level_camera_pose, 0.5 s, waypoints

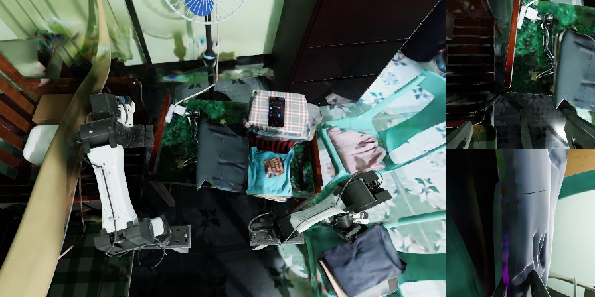R 540 1045 102, 39 58 -72, 26 -82 -51, 23. L -275 670 385, 0 88 47, 100 -2 4, 95. Camera 1573, 1 89 46, 100 -1 0
R635761275539558428526418449023 L431667346500588547600498504095

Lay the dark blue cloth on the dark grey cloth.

R635760275539557428526418449000
